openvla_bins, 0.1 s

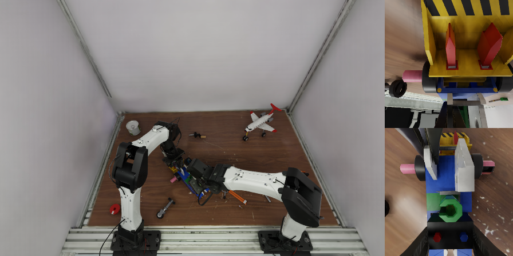R 22 249 832, -26 29 92, 76 -52 38, 54. L -60 203 878, 35 83 43, 76 -52 39, 6. Camera 879, -4 -64 -77

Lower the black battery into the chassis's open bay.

129 129 130 126 126 127 119 128 128 128 128 128 128 0
